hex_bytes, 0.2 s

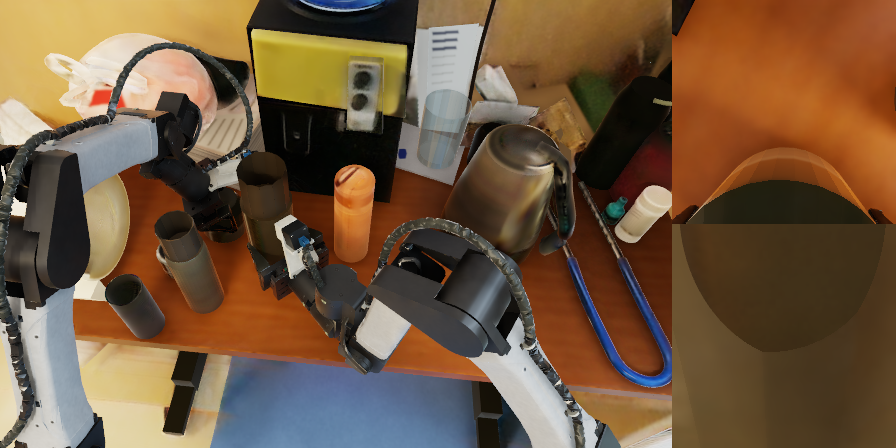R -99 641 449, -61 -3 79, 79 1 61, 76. L -191 670 527, 37 92 15, 33 2 -94, 76. Camera 715, 1 80 60, 100 -1 0

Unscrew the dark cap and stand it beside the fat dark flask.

8008008008008008005C77FA8068078028098045C4
